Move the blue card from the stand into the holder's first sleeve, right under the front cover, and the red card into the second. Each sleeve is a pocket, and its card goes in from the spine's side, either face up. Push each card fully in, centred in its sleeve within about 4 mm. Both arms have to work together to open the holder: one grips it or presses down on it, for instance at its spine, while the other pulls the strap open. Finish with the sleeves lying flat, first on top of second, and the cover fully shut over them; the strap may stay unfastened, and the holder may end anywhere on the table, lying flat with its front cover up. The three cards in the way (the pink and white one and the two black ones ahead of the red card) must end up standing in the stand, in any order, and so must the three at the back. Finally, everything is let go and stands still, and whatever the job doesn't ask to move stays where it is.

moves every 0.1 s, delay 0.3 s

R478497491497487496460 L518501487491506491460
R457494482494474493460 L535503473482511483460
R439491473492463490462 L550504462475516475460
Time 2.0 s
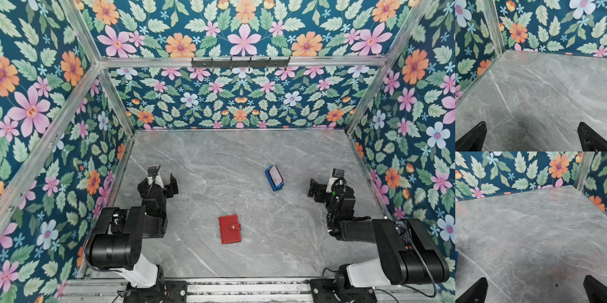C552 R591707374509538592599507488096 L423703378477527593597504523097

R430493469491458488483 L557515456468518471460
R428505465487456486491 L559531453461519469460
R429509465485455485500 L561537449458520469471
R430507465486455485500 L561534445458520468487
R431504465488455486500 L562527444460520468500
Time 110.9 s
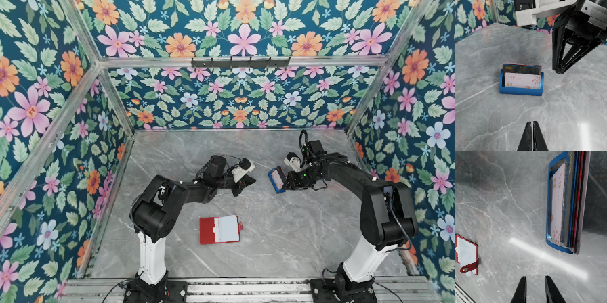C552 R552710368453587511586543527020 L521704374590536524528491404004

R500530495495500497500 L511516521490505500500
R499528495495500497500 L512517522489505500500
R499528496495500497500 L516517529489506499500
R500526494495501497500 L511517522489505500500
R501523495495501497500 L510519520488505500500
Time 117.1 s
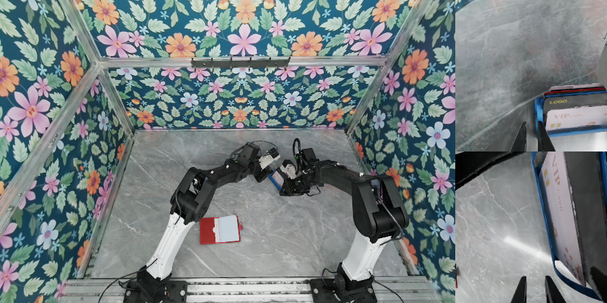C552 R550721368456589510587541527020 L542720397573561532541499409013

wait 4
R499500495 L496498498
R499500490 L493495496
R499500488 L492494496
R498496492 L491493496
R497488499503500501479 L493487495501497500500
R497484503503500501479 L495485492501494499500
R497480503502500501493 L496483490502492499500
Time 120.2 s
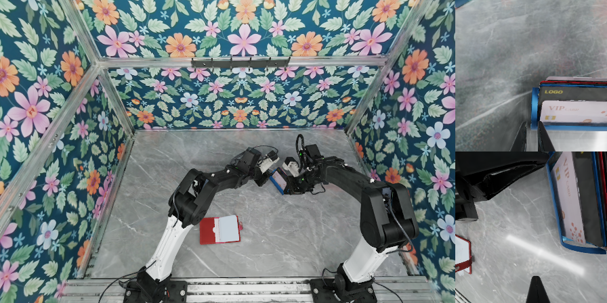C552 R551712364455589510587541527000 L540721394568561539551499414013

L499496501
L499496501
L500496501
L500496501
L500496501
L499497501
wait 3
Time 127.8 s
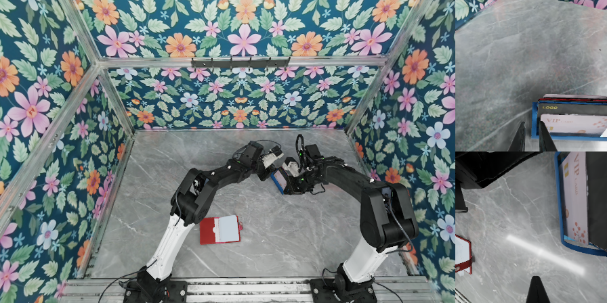C552 R551712364455589509587541527000 L545714398574557536543502410016

L498534494495501504500
L498533494495501504500
L498533494495501504500
L499529495495501503500
L499519496497501502500
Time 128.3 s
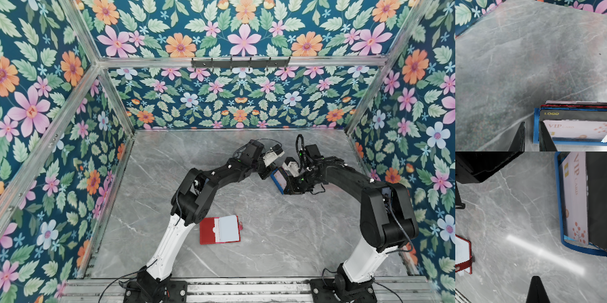C552 R551712364455589509587541527000 L546715398574557536543502410016

L500506497
L501498499
L501497499
L500498499
L500498499
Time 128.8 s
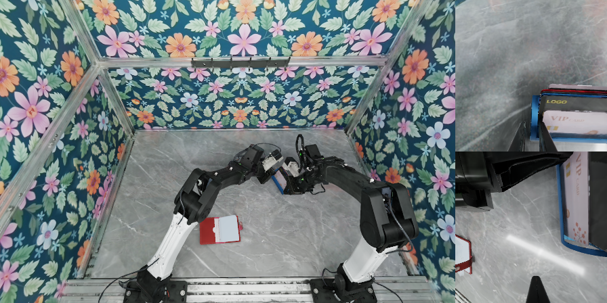C552 R551712364455589509587541527000 L545723396573561533542499409016

L500498500
L500498500
L500498500
L500498500
L500498500
L500498500
L500497500
L500497500
L500498500
L500497500
L500498500
L500498500
L500498500500500500495
L500498500500500500495
L500498500500500500495
L500498500500500500495
L500498500500500500495
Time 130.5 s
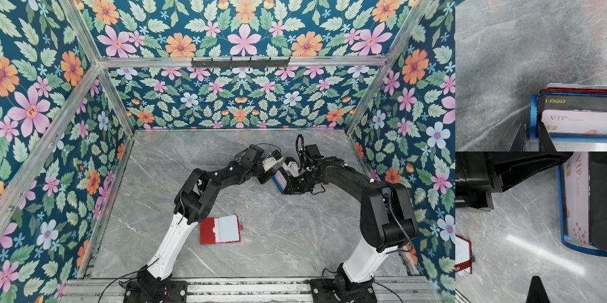C552 R551712364455589509587541527000 L545723396573560532541499409012

hold
hold
hold
hold
L500498500500499500507
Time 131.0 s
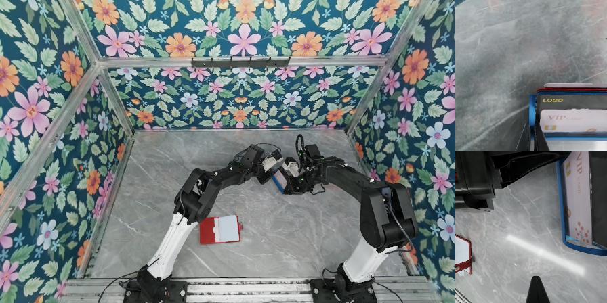C552 R551712364455589509587541527000 L545723396573560532541499409006

hold
L498499502500501500500
L497498504
L495499506500503500500
L494499507500505500500
L493499508500506500500
L492499511500506499500
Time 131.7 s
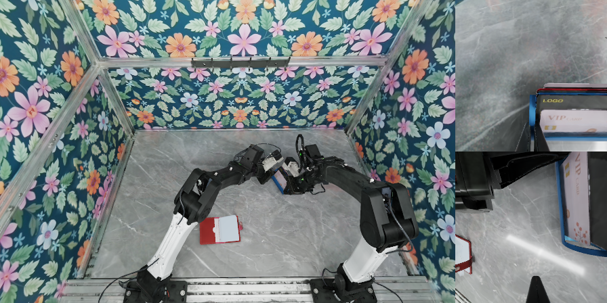C552 R551712364455589509587541527000 L545723396573561532540499409006

L492500513501507498500
L493502512500507498500
L494507510500507499500
L494513508499507499500
L496517505498506500500
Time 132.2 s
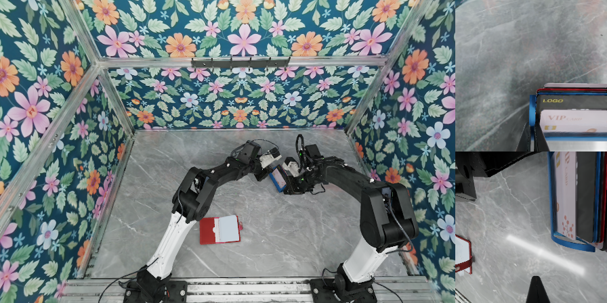C552 R551712364455589509587541527000 L542719398574561528535500406006

L495519505497506500500
L495518507498506500500
L496515507498505499500
L496515505498504499500
L498515503498503499500
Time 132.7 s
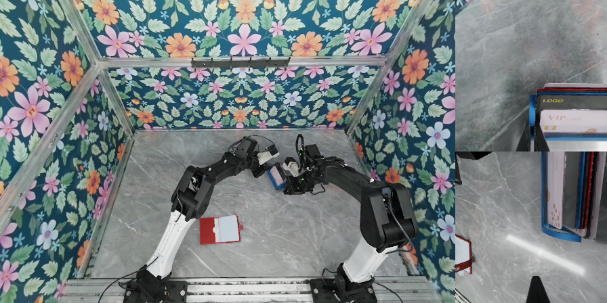C552 R551712364455589509587541527000 L541719400576561523529501404006

L499515503498503499500
L500514503
L500514504
L499513503
L498509502
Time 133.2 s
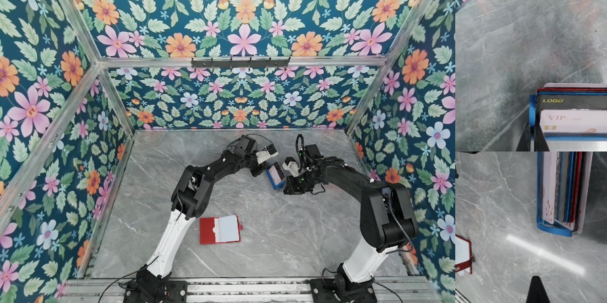C552 R551712364455589509587541527000 L540719401577561521526500404006

hold
hold
hold
hold
hold
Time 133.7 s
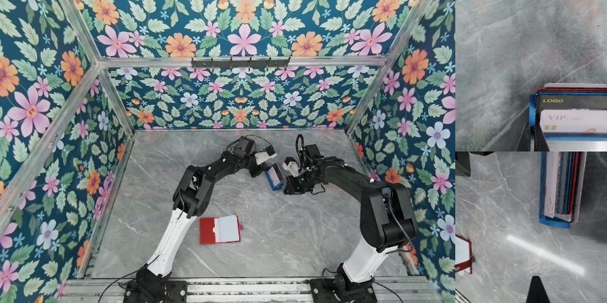C552 R551712364455589509587541527000 L539723401577561519526498403006

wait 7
L501500500
L501500500500499500514
L501501500500499500510
L500501500500499500505
L499502500
L498503499
L498504499
L498503498
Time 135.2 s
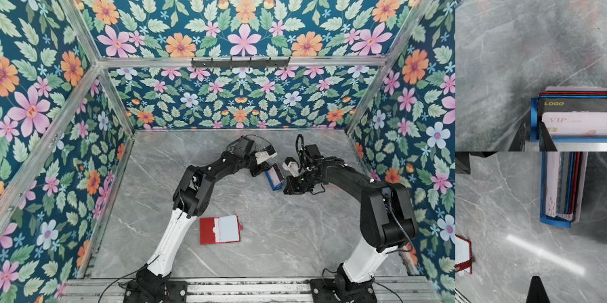C552 R551712364455589509587541527000 L540722402578559520526500403016

L498503498
L498504499
L494500497
L489495497
R501504504505501494514 L488491496
R502508508510503488506 L487487496
R504513511514504482500 L489486499498501497500
R508514512516506479500 L492484502496503494500
R511510517519507478500 L496480506491506484500
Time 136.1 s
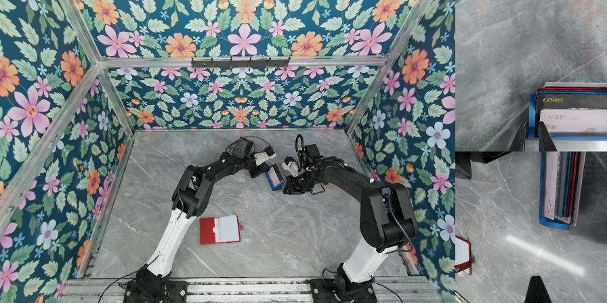C552 R550713365458590512588538528008 L538723401578560520526498403015

R513506521521508477500 L499476510486509476500
R512503522519507481500 L507478512485510473491
R512501522516507486500 L511485509485510475491
R511502520511506491500 L521490503489508483500
R509505517507505494500 L528489501493506489500
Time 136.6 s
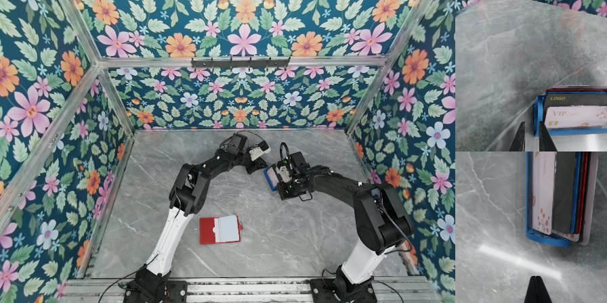C552 R549720367480594527594511531002 L536718405588547512521485403010

R507508511504503495500 L532487499497505494500
R506506508502503496500 L531488497499504496500
R505502507503502497500 L521495491498503499500
R504499506503502498500 L511502488497502500500
R504498506503502498500 L504505491496501501500
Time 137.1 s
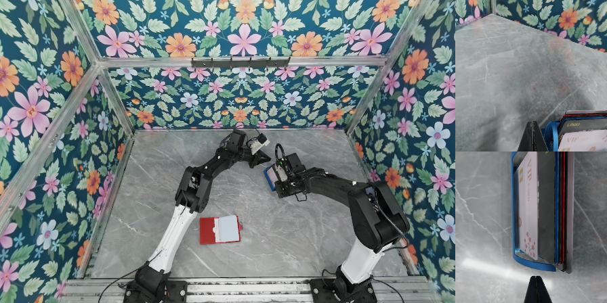C552 R550722372487593535596503528002 L545714409594533505513476404003

R504499505502502498500 L501503495
R504499504502502498500 L502494498
R504499504502502498500 L502493498
R503499503 L502493498
R502499502 L502493498
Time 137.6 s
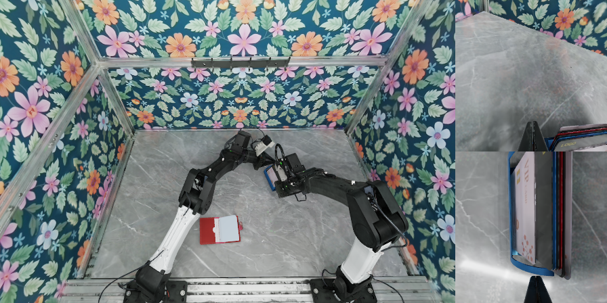C552 R550722373488593536596502528002 L546717407594535503513472405003

L502493498
L502493498
L502494498
L502494498
L501494499
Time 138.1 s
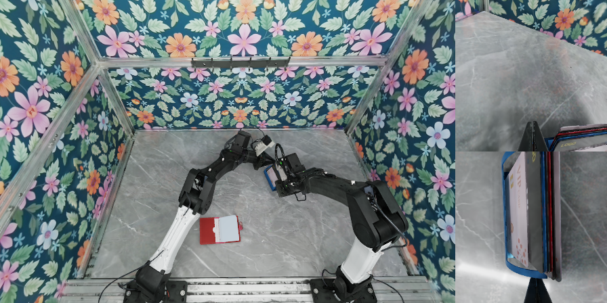C552 R551722374490592537596500526002 L546717407594535503513472405003

L501494500
L500494500
L500494500
L500494500
L500495500
hold
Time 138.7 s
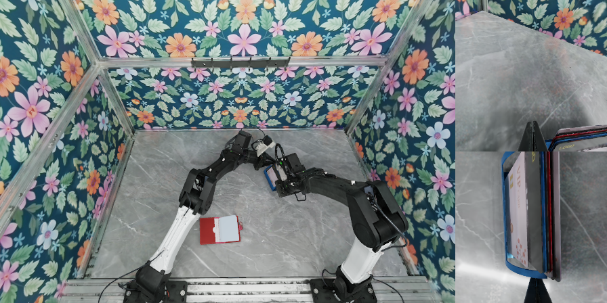C552 R551722374490592537596500526002 L547717406594535502513472405003

hold
L500503500
L500503500
L500503500
L500502500
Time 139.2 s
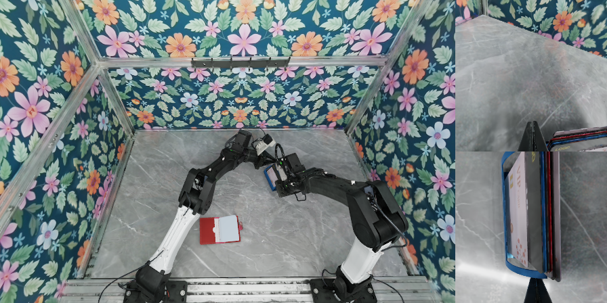C552 R551722374490592537596500526002 L547715406594534502512473405003

L500502500
L500502500
L500502500
R499500499 L499503499
R498500499500499500500 L498504498
R498500500 L497504497500499500500
R497500500500498500500 L497501498
R497500502 L498497498
R496500504 L500497499
R496500504 L500497500
R497500503 L501497501
R498500501 L501497501
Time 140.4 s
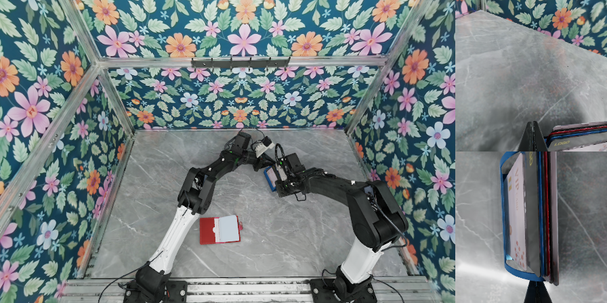C552 R551722374490592537596500526002 L546717404594534502512471405003

R498500501 L501497501
R498500501 L501497501
L501497501
L501498501
L501498502
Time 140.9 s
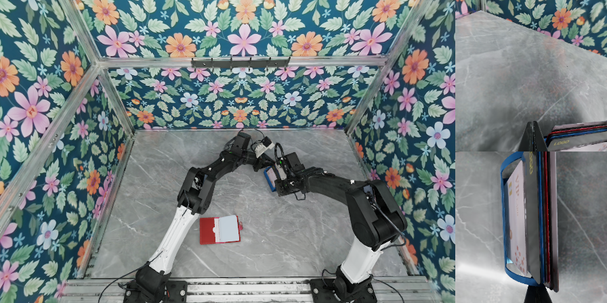C552 R551722375490592538596500527002 L546717404594534502512472405003

L500498502
L499498502
L499498502
L499499501
hold
